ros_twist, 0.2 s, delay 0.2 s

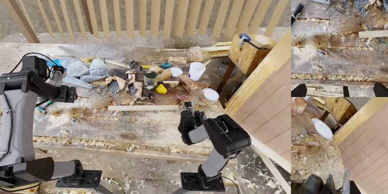R 346 -348 111, 69 -71 -16, -40 -56 73, 26. L 275 354 325, 51 1 -86, 0 -100 -1, 92. Camera -125 -8 817, 64 0 -77, 2 -100 2

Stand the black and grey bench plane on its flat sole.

right_twist: {linear: {x: -0.023, y: 0.082, z: 0.051}, angular: {x: 0.00, y: -0.02, z: 0.09}}
right_gripper: {position: 0.027}
left_twist: {linear: {x: 0.000, y: 0.000, z: 0.000}, angular: {x: 0.00, y: 0.00, z: 0.00}}
left_gripper: {position: 0.092}
